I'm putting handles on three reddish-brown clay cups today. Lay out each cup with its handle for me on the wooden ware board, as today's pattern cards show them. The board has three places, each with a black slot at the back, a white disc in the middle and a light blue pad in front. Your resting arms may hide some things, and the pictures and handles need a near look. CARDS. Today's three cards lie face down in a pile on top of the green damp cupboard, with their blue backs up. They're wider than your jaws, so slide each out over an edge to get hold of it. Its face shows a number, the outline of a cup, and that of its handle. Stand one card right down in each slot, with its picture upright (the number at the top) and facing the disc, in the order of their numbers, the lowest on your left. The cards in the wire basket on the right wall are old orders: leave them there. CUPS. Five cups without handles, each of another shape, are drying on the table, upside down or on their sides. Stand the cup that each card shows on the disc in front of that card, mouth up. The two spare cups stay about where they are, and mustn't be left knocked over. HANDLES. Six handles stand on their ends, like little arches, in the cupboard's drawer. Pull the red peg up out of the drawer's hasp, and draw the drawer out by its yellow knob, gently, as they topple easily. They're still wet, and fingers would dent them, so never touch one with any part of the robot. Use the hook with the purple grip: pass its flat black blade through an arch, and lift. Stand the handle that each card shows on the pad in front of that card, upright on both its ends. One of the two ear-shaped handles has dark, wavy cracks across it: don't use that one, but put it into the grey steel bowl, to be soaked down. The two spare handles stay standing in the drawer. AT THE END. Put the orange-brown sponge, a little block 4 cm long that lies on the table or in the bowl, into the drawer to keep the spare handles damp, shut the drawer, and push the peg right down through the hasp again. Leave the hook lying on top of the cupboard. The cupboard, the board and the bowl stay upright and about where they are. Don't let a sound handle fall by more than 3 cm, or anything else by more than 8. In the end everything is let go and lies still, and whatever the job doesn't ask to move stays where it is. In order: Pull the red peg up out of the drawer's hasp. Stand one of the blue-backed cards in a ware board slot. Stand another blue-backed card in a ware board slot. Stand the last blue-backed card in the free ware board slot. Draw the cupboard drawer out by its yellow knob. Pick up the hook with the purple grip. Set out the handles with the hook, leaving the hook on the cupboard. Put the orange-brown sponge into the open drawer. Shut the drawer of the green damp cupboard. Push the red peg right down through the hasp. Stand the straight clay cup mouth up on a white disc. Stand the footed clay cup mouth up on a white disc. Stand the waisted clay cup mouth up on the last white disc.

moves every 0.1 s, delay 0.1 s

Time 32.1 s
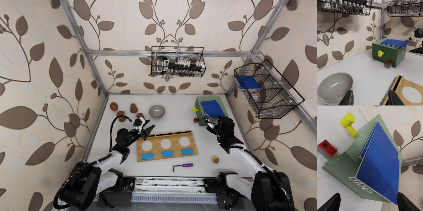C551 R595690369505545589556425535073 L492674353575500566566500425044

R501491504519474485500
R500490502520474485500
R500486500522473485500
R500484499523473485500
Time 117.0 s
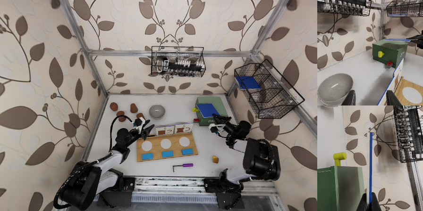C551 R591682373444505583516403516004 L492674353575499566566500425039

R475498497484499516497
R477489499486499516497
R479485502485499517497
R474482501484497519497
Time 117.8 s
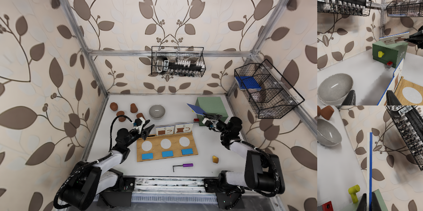C551 R573677371436509576542420544004 L492674353575499566566500425039

R475482501482497522497
R475481500483497522497
R476480501483497522497
R476482503483497522497
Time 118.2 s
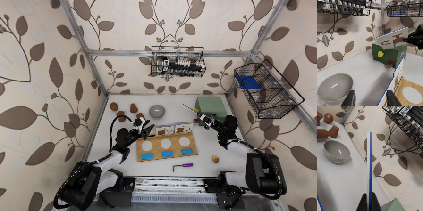C551 R565675370431509572553439559004 L492674353575499566566500425039

R475483505484497522497
R475483505484497522497
R475482505484497522497
R483482505489498517497
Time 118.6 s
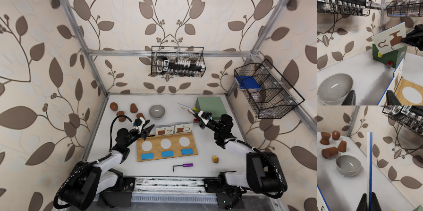C551 R557674369427508567560462570004 L492674353575499566566500425039

R485480504492498515497
R485481503493497514497
R483482502494496513497
R485482503495496512497
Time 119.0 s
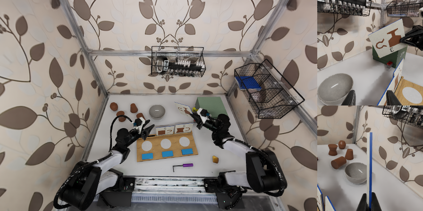C551 R552673368424507565562480575004 L492674353575499566566500425039

R487482503498497509497
R488483503499497507497
R488483502501497506497
R488484502501497506497
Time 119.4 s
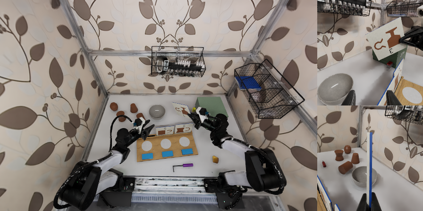C551 R548672368422505562561489578004 L492674353575499566566500425039

R489485502501497505497
R491486503502498504497
R494485504503499503497
R496486505503499503497
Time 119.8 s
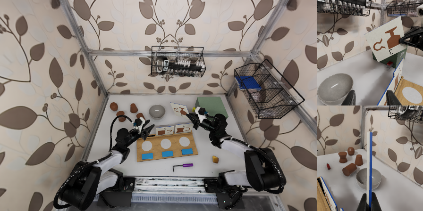C551 R546671367420505560560492580004 L492674353575499566566500425039

R497486505503499503497
R497486505504499503497
R497486505504499502497
R497487504504499502497
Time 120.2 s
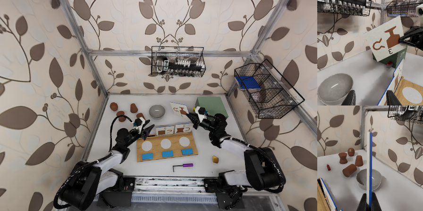C551 R546670367420503560560492580004 L492674353575499566566500425039

R498491501
R498497500
hold
R499502499
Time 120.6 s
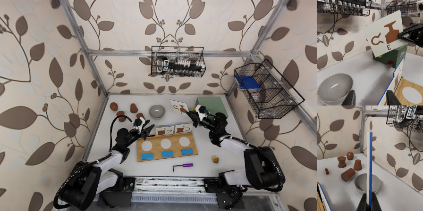C551 R545667368420500560560491580004 L492674353575499566566500425039

hold
hold
hold
hold
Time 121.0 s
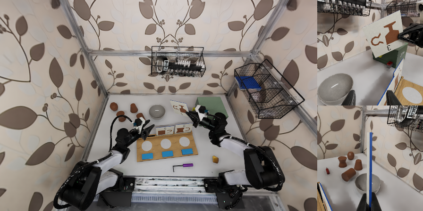C551 R545668368420500560559491580004 L492674353575499566566500425039

R501503500496502503497 L499490506501497496505
R501506501494503506497 L498480512502495492505
R501502504491504512497 L502476515500495487500
R501500506489506517497 L505474515498495482500
R502497509487507521497 L508477514495496479500
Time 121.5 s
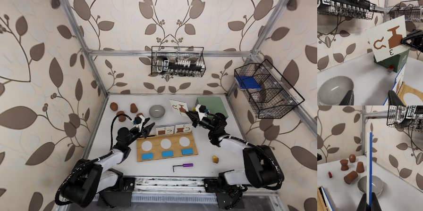C551 R544667368420497560560498580004 L493671356573496568568495426043

R502494510487508523497 L509477515494496477500
R503485513489508524497 L508476517493496475500
R503478514491509525497 L508474517493496474500
R503478514491509526497 L507474516493496474500
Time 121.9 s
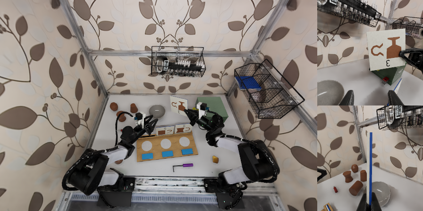C551 R543665371424489564561521576004 L497669360570489570567475430043

R503479515490509526497 L508475515493496474500
R505481515490509526497 L508476515493496475500
R506481515490510526497 L507478515493496475500
R506482515490510526497 L507479516492496475500
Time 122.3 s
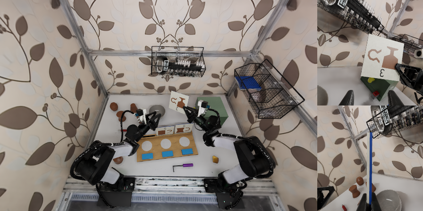C551 R541661374431480570558543569004 L502664365565481574561454435043

R506482515489510526497 L507480516492496475500
R506483515489510526497 L507481516491496475500
R507484515489510525497 L507482516491496475500
R506491516487510524497 L507488517489496477500
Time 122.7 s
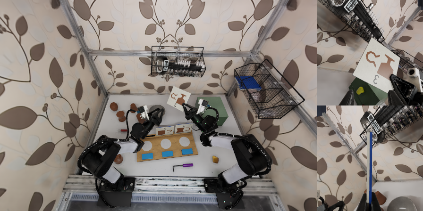C551 R540658378441474577550563559004 L506660369558475578550436442043

R506498518484510523497 L509494518487495479500
R505498517484510523497 L509495518487496479500
R505498517484510523497 L510495518487496479500
R505497516485510523497 L509495519487496479500
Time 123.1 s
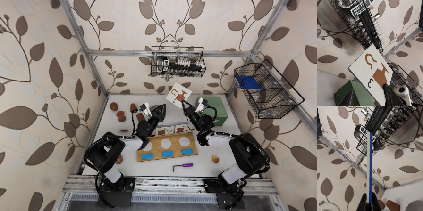C551 R539655381452472584536580547004 L510655374549471582536421451043

R506497515485510522497 L509495518488496479500
R506497515486510522497 L509496518488496479500
R505496514486510522497 L510497518487496479500
R504493511489508520497 L511498517487496480500
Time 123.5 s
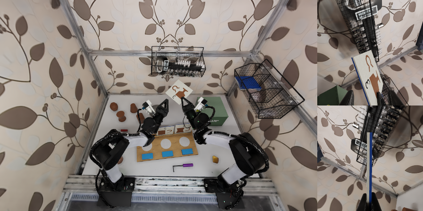C551 R539651384465473590519592535004 L514651379540470586519411460043

R503490508492507517497 L512497517487497480500
R504496506495505511497 L508499522489496484500
R504500505496504506497 L505501527490496488500
R505504504497504502497 L503503527492496492500
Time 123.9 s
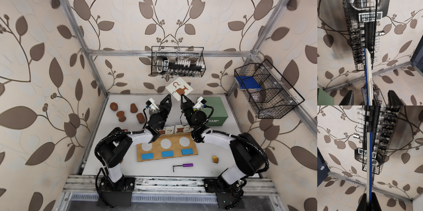C551 R538647386473472592504595530004 L518647384532470590501405468043

R503505504497503500497 L502505521493497495500
R502504503498502499497 L503506517495499498500
R501504503498502499497 L505506513497501500500
R501503502 L507505512
